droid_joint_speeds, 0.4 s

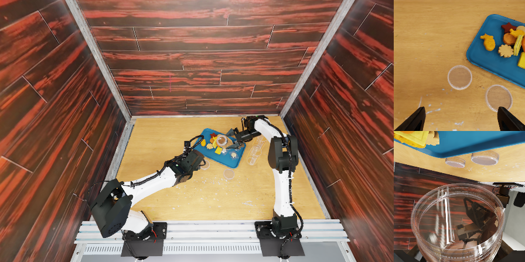R joints 6 133 112 -79 -70 66, 407 -102 144, -17 93 -34, -95 -25 -21, 64. L joints -47 83 51 -20 -33 -35, 313 109 134, 75 1 -66, 0 -100 -1, 81. Camera -112 56 881, 64 1 -77, -1 -100 -1

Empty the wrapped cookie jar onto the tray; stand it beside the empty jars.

[0.00, 0.00, 0.00, 0.00, 0.00, 0.00, 0.46, 0.00, 0.00, 0.00, -0.01, 0.00, 0.00, 0.12]
